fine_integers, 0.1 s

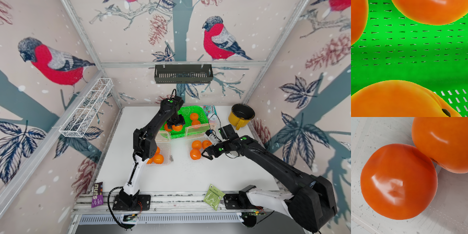R 239 -133 123, 16 52 -84, 55 -75 -36, 89. L 425 49 127, 8 -17 -98, 18 -97 18, 73. Camera -50 58 804, 64 0 -77, -1 -100 -1
23873,-13274,12286,-25231,-7105,-4281,8926,42451,4903,12657,29532,2858,898,7277

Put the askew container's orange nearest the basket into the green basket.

23872,-13274,12285,-25231,-7105,-4281,8992,43044,4446,6014,30390,2245,554,6608
